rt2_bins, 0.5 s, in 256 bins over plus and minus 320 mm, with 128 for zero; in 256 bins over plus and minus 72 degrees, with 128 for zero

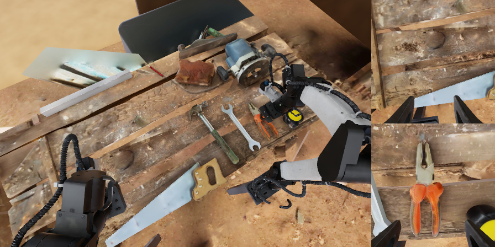R 223 -451 78, 12 -4 -99, -5 -100 4, 81. L 227 191 245, 43 -6 -90, -16 -99 -1, 51. Camera 103 23 784, 33 -19 -92, -50 -87 0

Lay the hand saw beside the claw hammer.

0 132 127 164 127 95 130 32 114 79 102 130 149 119 123
